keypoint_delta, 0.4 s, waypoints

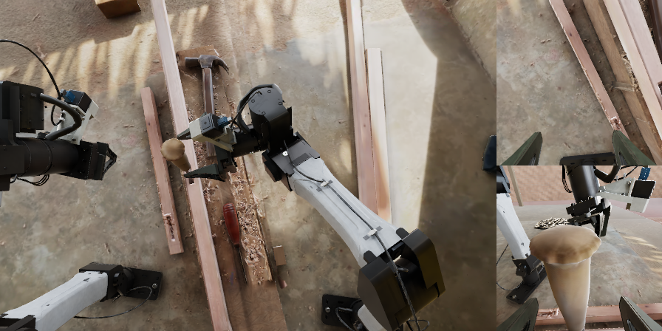R -128 504 159, -97 8 -22, -22 1 97, 79. L -317 518 163, 7 95 31, 98 0 -21, 69. Camera 771, -1 96 26, 100 1 0

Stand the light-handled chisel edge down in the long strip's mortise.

R558498499490497510503497522 L500500500505500499496500501
